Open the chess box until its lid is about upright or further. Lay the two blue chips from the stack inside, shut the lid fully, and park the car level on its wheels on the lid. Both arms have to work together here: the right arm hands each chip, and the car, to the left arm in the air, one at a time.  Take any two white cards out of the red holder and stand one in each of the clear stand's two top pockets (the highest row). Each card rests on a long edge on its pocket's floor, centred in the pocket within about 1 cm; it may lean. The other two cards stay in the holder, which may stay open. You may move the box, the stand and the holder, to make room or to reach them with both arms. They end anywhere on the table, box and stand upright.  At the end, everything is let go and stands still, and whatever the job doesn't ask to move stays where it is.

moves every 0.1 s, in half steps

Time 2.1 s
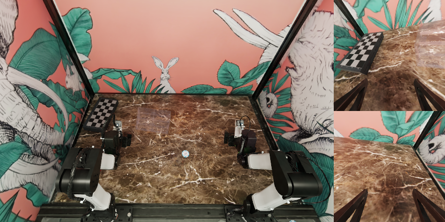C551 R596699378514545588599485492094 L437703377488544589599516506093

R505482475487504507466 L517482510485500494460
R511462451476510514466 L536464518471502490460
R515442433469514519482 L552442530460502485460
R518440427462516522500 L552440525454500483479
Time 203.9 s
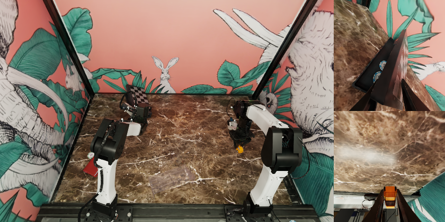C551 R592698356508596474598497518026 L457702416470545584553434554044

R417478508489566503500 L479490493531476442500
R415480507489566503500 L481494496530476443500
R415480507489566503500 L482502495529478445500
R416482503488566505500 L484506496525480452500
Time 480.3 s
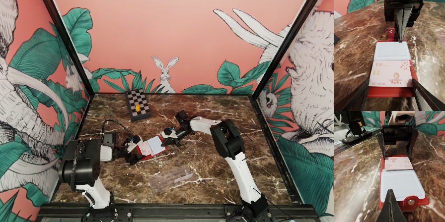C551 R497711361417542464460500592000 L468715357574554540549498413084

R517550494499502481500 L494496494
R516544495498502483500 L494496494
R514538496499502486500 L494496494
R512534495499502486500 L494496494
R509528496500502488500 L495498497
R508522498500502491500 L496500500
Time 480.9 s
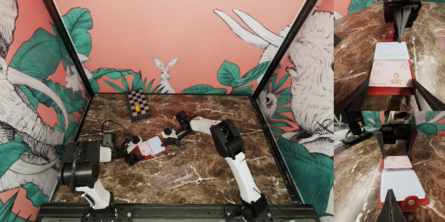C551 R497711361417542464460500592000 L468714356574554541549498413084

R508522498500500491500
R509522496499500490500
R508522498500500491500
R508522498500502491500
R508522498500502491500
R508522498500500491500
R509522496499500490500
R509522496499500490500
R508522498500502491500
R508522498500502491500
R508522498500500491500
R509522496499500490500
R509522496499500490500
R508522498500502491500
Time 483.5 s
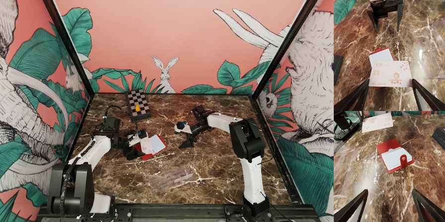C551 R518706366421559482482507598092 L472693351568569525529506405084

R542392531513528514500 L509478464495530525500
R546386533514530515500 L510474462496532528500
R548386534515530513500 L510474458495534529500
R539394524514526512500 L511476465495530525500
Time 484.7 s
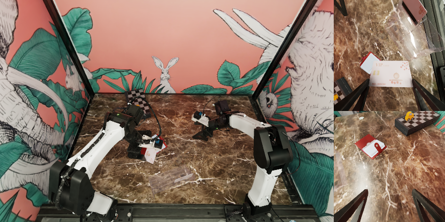C551 R540695376427567515524504597092 L482679337538592499475509403084

R481420496514492520500 L507490447502542538500
R481420496516492521500 L506492448508542534500
R481420496516492521500 L510490453514544533500
R481420496516492521500 L513486457517544530500
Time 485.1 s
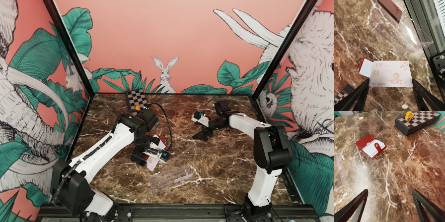C551 R540695376427567515524504597092 L486678329523597496453508412084

R481420496516492521500 L514484459521544528500
R481420496516492521500 L513484461524544527500
R481424496514492520500 L514488462524544527500
R484438496511492518500 L516488463524544527500
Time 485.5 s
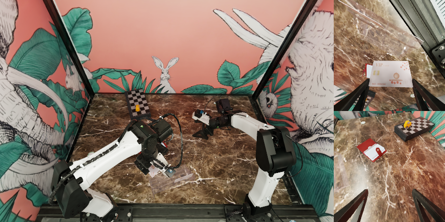C551 R540690376425564518523500597092 L491678321511599504432510427084

R487460495506494515500 L516490463524542527500
R489474496503494511500 L517490466524542527500
R489476496503494511500 L517490466524542527500
R490476497503496511500 L519492467524540530500
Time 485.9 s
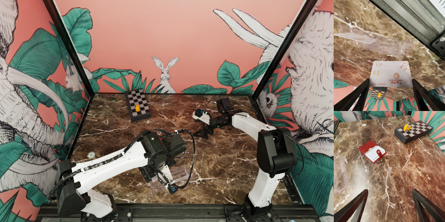C551 R539688375425563518523499597092 L495677314504599513418511443084

R490476497501496510500 L519496470524540530500
R490478497501496510500 L510498483518528524500
R490478497501496510500 L503500486519518522500
R489478496501496510500 L501500487520510521500
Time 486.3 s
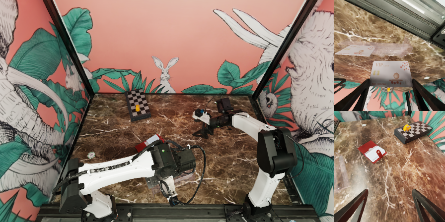C551 R539688376424563518523499597092 L498677308497597524408507461084

R489478496501496510500 L504502481521508519500
R490478497501494510500 L502502488516504516500
R491478495501494510500 L499500493515500513500
R491478495501494510500 L497502494515498513500
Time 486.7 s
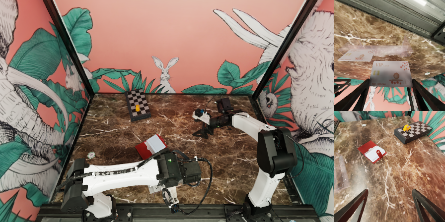C551 R539688376424563518523499597092 L500678306495595530407506464084

R490478494501496510500 L497504489515498513500
R490478494501496510500 L498504487517498514500
R491478495501496510500 L495506488517498514500
R490478494501494510500 L493504492515498513500
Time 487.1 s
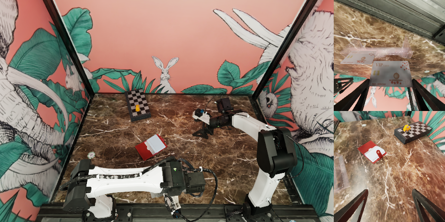C551 R539688376424563518523499597092 L501678303493593536406506465084

R490478494501494510500 L492502498509496512500
R490478494501496510500 L489502503507496511500
R491478495501496510500 L489502503505498512500
R490478494501494510500 L490502501505500512500
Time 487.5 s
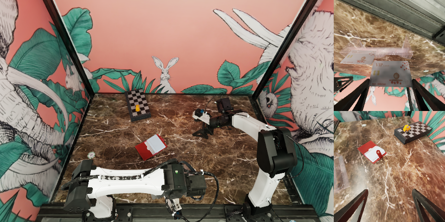C551 R539688376424563518523499597092 L501679303492592539407507464084

R490478494501494510500 L490502501505500512500
R490478494501494510500 L490502501503500511500
R490478494501496510500 L490502501503500511500
R490478494501496510500 L491502500503500511500
R491480495501496507500 L491502500503502511500
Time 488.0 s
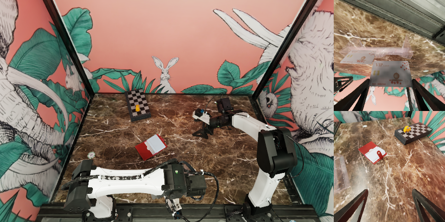C551 R539688375424562518522499597092 L501679303492592539407507464084

R493482496501496507500 L491502500503502511500
R493482496501496507500 L490502501503502511500
R493482496501496507500 L490502501503502511500
R493482496501496507500 L490502501503502511500
R495482497502496505500 L491502500503502511500
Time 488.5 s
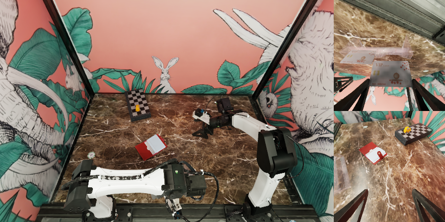C551 R539688375423562518522499598092 L501679303492592539407507464084

R495484497502498505500 L491502500503502511500
R495484497502498505500 L491502500503500511500
R495484497502498505500 L493502501502500508500
R495484497502496505500 L494500499502500508500
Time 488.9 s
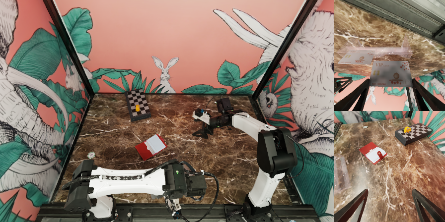C551 R539687375423561518522500598092 L501679303490591539407506464084

R495484497502496505500 L494500499502502508500
R494484499502498505500 L494500499502502508500
R496486500 L496500500502502508500
R496486500 L496500500503502506500
R496486500 L496500500502502508500
R496486500 L496500500502502508500
R496486500 L494500499502502508500
